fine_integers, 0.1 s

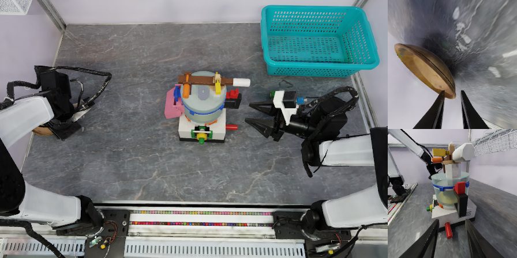R 286 -142 127, 32 95 -6, 95 -32 -5, 46. L 279 457 40, 9 56 -82, -62 -62 -48, 29. Camera 5 -2 693, 38 3 -92, 1 -100 -3
28609,-14170,12672,-15136,-10283,-13686,4575,27884,45668,3974,-23935,8688,1548,2906

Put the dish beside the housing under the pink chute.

29505,-15052,13373,-15384,-10246,-14448,4628,27926,45605,3378,-24062,8892,1702,2914
